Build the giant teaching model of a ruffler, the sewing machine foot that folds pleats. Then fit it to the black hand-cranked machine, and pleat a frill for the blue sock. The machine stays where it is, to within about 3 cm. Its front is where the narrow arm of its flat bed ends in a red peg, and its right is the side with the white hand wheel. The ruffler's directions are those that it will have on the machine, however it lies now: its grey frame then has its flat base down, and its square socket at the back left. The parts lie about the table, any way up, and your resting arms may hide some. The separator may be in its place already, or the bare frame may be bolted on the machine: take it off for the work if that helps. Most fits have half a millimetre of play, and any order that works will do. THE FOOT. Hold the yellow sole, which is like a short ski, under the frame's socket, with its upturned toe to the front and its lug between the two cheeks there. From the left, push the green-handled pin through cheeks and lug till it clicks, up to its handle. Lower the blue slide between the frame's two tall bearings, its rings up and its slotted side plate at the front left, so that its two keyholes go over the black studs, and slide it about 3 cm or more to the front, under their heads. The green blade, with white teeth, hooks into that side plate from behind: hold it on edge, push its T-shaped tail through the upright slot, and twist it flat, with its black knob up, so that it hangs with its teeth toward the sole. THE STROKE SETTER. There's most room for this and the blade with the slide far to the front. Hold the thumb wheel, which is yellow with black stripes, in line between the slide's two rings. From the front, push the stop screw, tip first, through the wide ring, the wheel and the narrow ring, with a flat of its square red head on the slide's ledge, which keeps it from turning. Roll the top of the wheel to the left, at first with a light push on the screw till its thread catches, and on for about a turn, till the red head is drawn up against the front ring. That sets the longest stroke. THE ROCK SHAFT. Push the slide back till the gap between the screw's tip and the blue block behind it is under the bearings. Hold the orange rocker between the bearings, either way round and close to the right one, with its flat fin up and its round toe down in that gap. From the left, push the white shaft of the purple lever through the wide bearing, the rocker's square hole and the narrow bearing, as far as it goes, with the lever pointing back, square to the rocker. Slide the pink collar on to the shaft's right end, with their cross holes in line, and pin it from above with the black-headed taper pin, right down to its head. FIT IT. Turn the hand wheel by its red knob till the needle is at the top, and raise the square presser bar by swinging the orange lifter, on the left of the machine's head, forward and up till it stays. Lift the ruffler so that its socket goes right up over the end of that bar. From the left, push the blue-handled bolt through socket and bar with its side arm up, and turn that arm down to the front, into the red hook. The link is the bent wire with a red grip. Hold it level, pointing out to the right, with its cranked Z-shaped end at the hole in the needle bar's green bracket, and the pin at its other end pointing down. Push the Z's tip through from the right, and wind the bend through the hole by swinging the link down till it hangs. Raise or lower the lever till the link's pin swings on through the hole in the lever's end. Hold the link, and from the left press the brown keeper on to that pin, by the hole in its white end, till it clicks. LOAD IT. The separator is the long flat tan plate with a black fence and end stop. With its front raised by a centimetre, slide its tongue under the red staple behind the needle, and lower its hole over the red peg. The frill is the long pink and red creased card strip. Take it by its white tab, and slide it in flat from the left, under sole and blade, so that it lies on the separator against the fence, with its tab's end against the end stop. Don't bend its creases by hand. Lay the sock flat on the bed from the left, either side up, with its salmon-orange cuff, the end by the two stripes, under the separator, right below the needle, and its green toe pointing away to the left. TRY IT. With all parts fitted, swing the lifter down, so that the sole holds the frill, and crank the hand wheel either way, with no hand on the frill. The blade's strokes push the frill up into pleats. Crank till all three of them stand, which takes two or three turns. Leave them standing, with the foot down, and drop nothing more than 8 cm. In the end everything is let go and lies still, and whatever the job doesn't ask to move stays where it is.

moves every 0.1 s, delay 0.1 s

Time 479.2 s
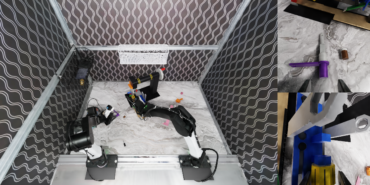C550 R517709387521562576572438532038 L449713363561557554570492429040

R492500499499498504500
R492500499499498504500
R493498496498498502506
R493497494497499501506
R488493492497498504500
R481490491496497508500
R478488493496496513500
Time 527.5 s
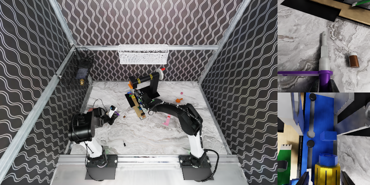C550 R516711385491583555588480544046 L454721367558558557574493433016

R485467504494498536500
R487465507495498535500
R489464508496498535500
R489463508497498535500
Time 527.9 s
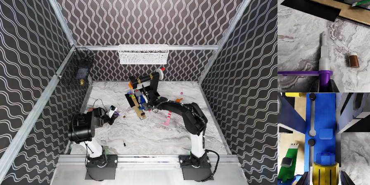C550 R516711385471585545590508543046 L454721367558558557574493433016

R489463507497498535500
R488461508497498535500
R488460508498498535500
R492461509501499527500
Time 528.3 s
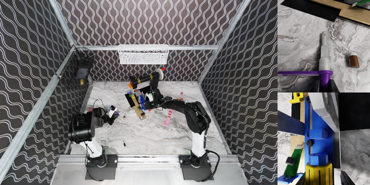C550 R517711386451580535585535539046 L454721367558558557574493433016

R495464509504499519500
R497467510506500513500
R500470510507501510500
R502473510507502508500
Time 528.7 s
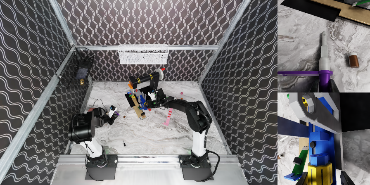C550 R517710386441575532580548536046 L454721367558558557574493433016

R502473509507502507500
R502473510507502507500
R502473509507501506500
R502473509507501506500
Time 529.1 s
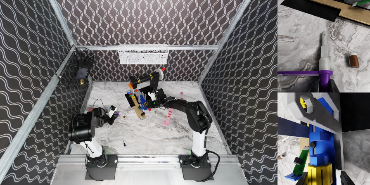C550 R517710386440574531580549535046 L454721367558558557574493433016

R502473510507501506500
R502473510507502506500
R502475509507502505500
R500479507506501504500
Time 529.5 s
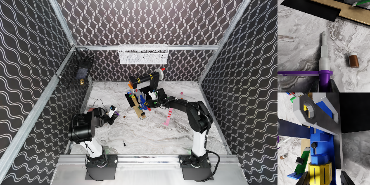C550 R518708387439572533579550535046 L454721367558558557574493433016

R497487504505500503500
R495497500
R496503498
R498503497
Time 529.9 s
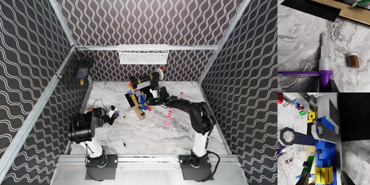C550 R518703390437568538578551537046 L454721367558558557574493433016

R498503498
R499503498
R499502498
R499502498
R498502498
R499502499
R499502499
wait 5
R503505500501501494493
R506508500503502488493
R506507500505502483495
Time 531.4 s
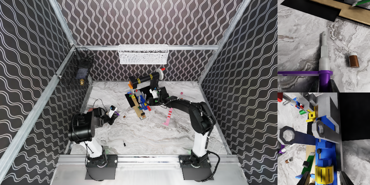C550 R518703389438568538578550537041 L454721367558558557574493433016

R505505500507502480500
R505500503509503479500
R505495506510503479500
R506493507511503479500
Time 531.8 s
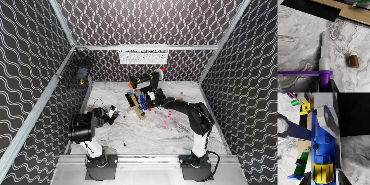C550 R517706387448575541584537539039 L454721367558558557574493433016

R507493507511503478500
R507494506511504478500
R507494506511504478500
R503495505508502483500
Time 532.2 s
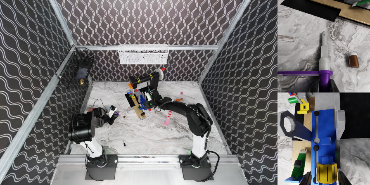C550 R515705387463579549589516542039 L454721367558558557574493433016

R499496504506501488500
R502500507504501493500
R504504509503502495500
R507510510502502496500
